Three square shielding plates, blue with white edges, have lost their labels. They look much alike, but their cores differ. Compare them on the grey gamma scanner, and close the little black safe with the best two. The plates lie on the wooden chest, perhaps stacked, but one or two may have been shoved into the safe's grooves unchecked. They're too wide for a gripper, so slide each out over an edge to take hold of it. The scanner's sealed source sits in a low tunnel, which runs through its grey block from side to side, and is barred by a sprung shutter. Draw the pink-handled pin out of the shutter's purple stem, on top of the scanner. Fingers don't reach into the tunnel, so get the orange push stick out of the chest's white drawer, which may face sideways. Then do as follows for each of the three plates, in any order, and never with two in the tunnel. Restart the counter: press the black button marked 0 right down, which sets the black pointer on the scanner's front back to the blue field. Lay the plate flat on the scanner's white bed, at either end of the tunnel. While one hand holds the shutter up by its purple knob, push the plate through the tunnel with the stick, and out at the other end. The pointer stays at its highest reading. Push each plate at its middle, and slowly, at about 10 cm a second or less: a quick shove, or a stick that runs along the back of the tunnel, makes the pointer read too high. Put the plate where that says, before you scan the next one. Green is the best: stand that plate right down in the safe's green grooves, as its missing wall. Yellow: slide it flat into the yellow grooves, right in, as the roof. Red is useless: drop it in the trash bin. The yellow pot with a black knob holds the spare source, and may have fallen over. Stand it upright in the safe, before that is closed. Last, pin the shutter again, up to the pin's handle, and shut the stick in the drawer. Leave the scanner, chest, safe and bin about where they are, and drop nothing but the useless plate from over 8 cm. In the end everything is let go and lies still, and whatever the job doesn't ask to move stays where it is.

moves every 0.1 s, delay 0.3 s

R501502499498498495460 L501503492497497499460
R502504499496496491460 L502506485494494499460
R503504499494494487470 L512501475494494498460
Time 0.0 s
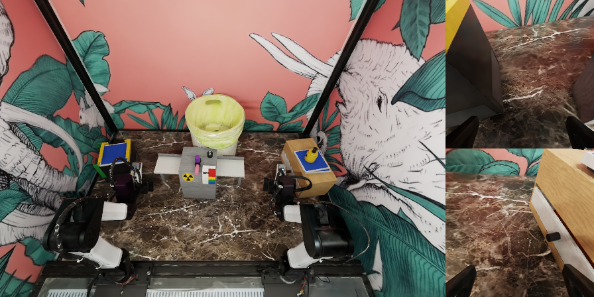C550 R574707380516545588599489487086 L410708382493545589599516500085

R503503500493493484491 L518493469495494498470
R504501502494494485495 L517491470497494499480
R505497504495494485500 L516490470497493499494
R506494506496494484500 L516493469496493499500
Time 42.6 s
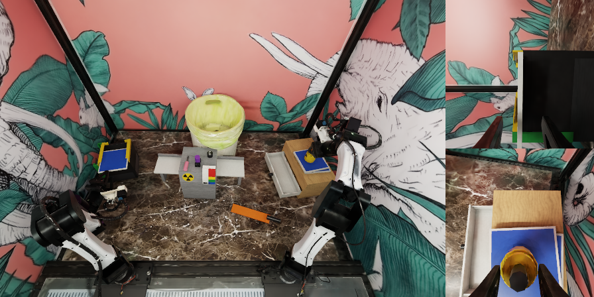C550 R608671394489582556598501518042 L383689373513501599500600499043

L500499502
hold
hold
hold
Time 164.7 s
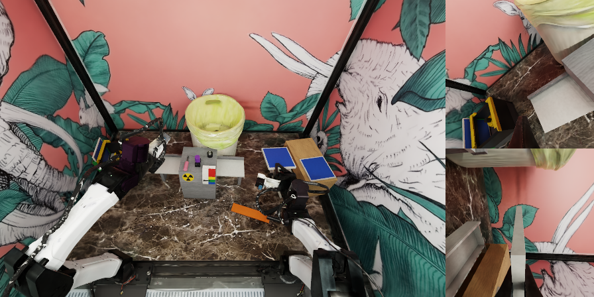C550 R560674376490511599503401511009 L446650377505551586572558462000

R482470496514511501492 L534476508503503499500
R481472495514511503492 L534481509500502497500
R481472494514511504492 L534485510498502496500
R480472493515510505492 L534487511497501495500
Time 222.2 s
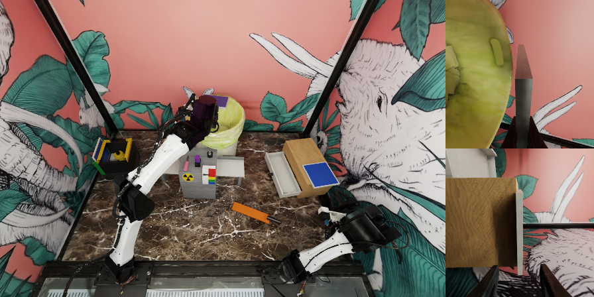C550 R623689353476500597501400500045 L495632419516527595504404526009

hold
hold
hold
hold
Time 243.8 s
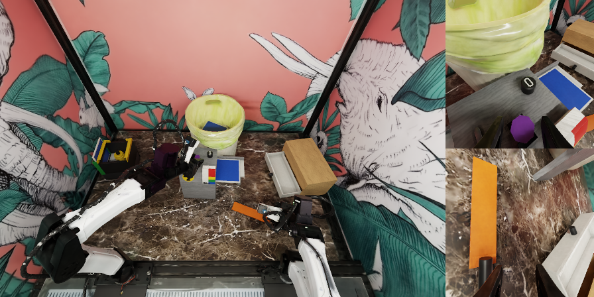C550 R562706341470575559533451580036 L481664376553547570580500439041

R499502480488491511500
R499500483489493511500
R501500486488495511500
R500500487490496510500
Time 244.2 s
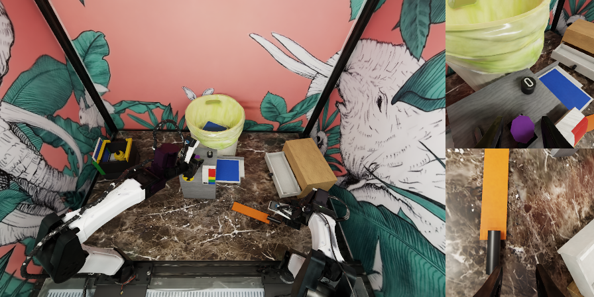C550 R570710338461583541532471590036 L481664376553547570580500439041

R493501487492496509500
R488503487494497509500
R485504487494498509500
R484505489494498508500
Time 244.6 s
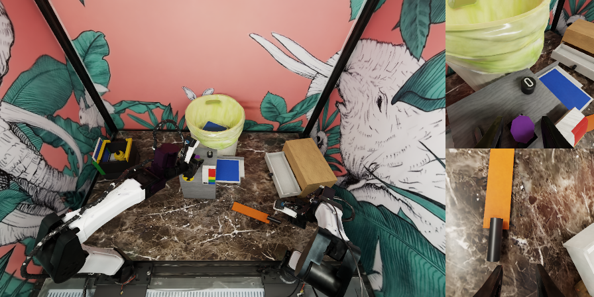C550 R573711338458584534531479593036 L481664376553547570580500439041

R484506489494498508500
R485506489494499508500
R486504489495500508500
R487502488495500507500
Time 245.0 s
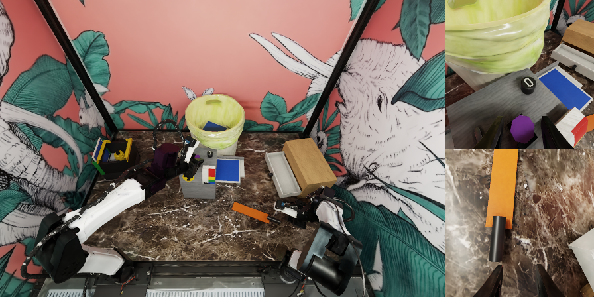C550 R573712338456584531530481594036 L481664376553547570580500439041

R486501487495500507500
R486501487495500507500
R486501487495500508500
R487500488495500507500
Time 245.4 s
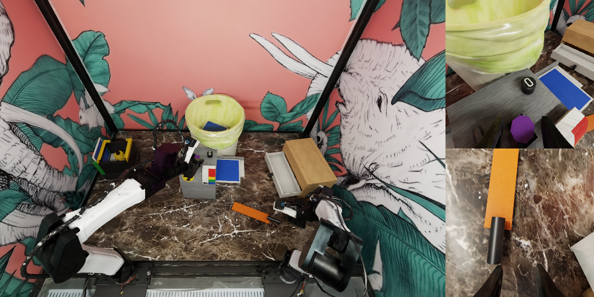C550 R573713338456584531529481594036 L481664376553547570580500439041

R490499490496500506500
R493499494498500504500
R496499496
R498499499
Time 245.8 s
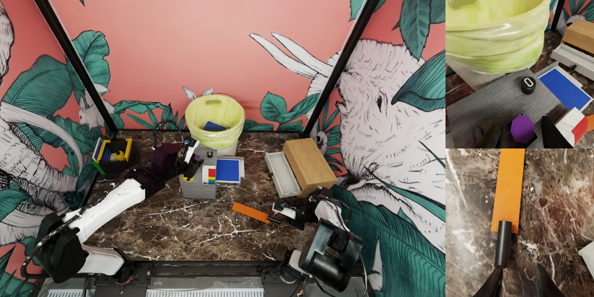C550 R570714336452583528530486594036 L481664376553547570580500439041

R500499500
hold
hold
R502500501
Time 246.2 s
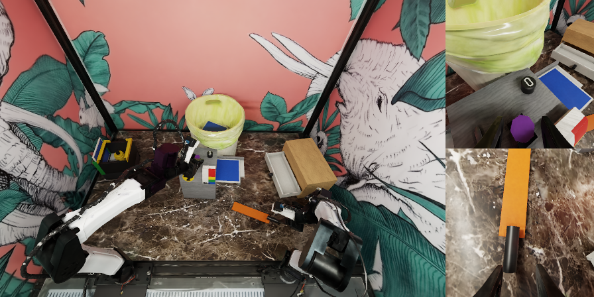C550 R569713335450582527530488594036 L481664376553547570580500439041

R502500501
hold
R500500500500502499507 L500500500500500500460
R500501500500505499507 L500500500500500500460
R497504498501507499500 L500500501500500500481
R496507498501509499500 L500500500500500500481
R494511502501507499500 L500500500500500500481
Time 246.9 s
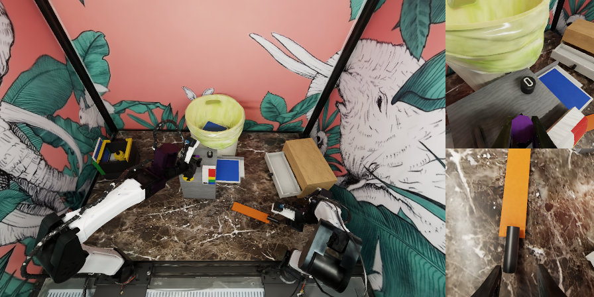C550 R569713334451582528531487594043 L481664376554547570579500439021

R495512507501506499500
R497511510502504499500
R498509510502503499500
R499508510501502499500
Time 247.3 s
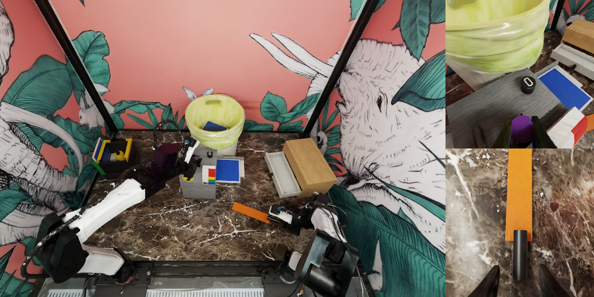C550 R566716332452582530537487592043 L481664376554547570579500439021

R498508508
R498509507
R498510506
R499508506
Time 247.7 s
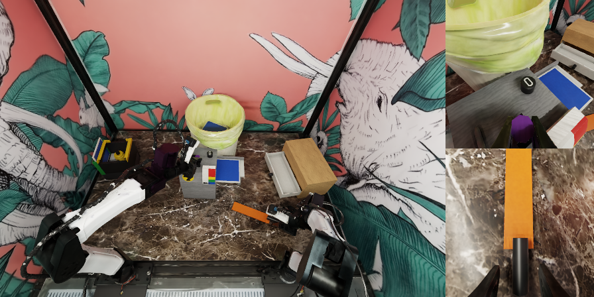C550 R564719334453582532538487592043 L481664376554547570579500439021

R501506505
R502504505
R502503504
R502503503
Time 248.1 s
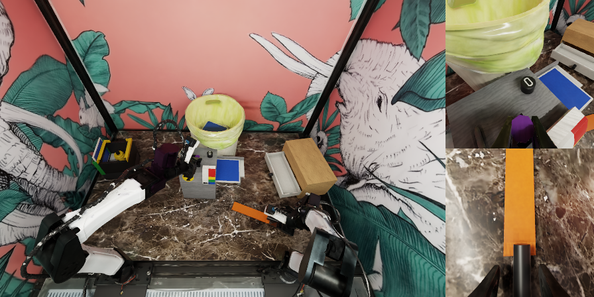C550 R563720334452582532538487591043 L481664376554547570579500439021

R502503503
R502503502
R502502501
R502501500
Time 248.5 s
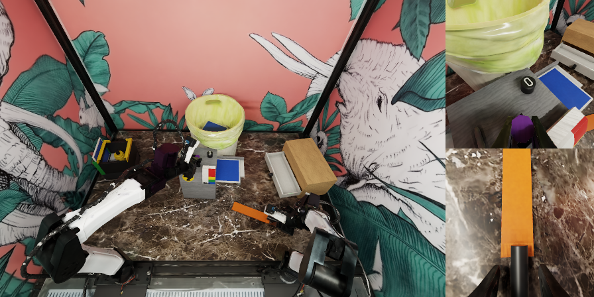C550 R563721335453582532539486591043 L481664376554547570579500439021

R501501500
hold
hold
hold
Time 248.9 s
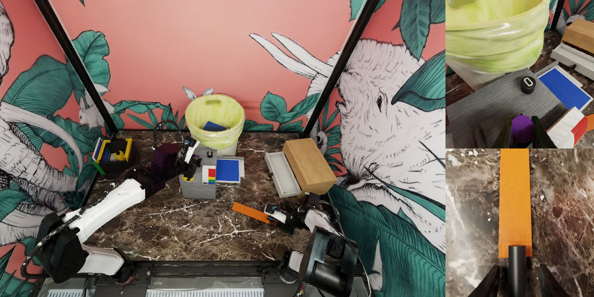C550 R563721335453582532539486591043 L481664376554547570579500439021

hold
R500500499500500500460
R500500499500500500460
R500500500500500500479
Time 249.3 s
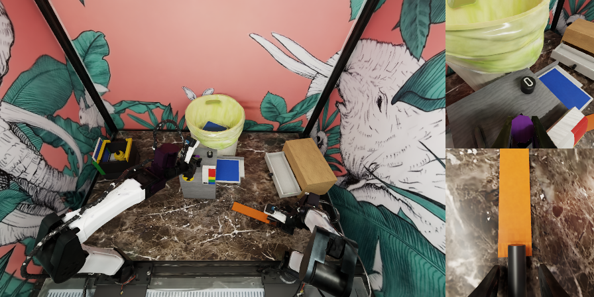C550 R564721335454583532539486591033 L481664376554547570579500439021

R500500500500500500483
R500500500500500500483
R500500500500500500483
hold
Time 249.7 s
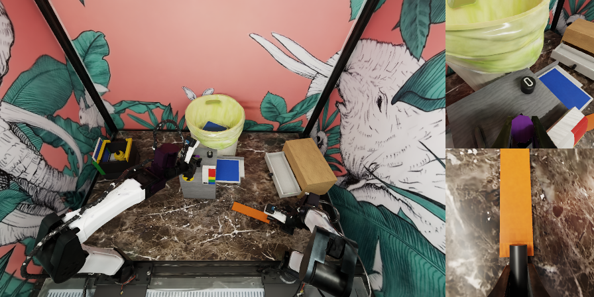C550 R564721335454583532539486591018 L481664376554547570579500439021

hold
R499500498499500501490
R498500497498500501490
R496498492496499502490
R494495487493499503490
R493480486494498503490
R494466488496496502490
R497450492499493502490
R499442494501490502490
R504437494501487503490
R507432495501485504490
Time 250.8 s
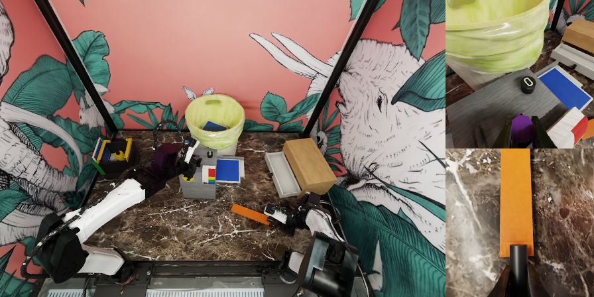C550 R562714333452583528537490592018 L481664376554547570579500439021

R512431502503485503490
R513434508503485503490
R513445518503488503490
R514455527503490502490
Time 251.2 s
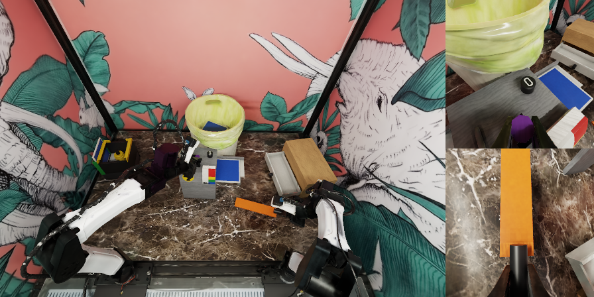C550 R569692337451583526525485596018 L481664376554547570579500439021

R511471532502493501490
R509482535502496501490
R507489534502497500490
R507493538
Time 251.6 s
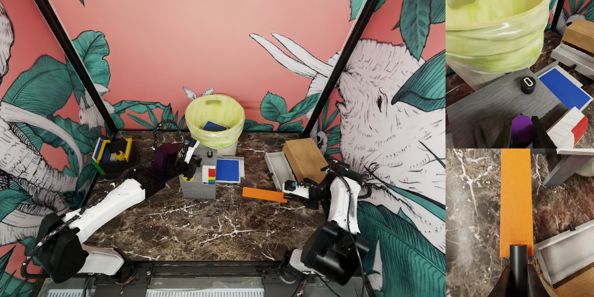C550 R576680348450583525516481597018 L481664376554547570579500439021

R508495542501499499490
R509497544
R507499540501500498490
R506499534501500498490
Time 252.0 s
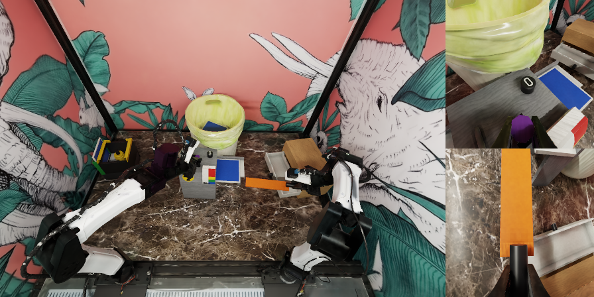C550 R578679358450583523513481597018 L481664376554547570579500439021

R504498528500499498490
R503498524
R502498517
R497498510498499500490
